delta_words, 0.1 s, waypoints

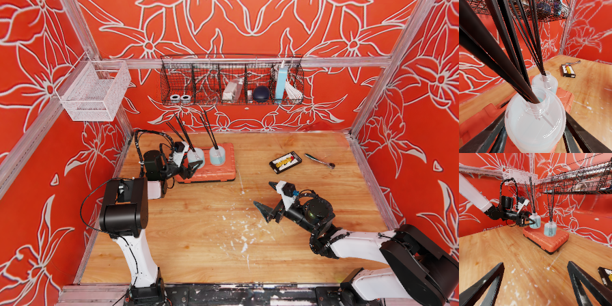R 116 697 411, -78 3 62, 62 1 78, 92. L -144 741 607, 74 16 66, 67 0 -75, 68. Camera 877, 0 76 65, 100 0 0

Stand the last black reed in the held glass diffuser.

R up 1 tipaway 0 open 1 L left 30 down 12 away 36 tipnear 2 ccw 3 close 10
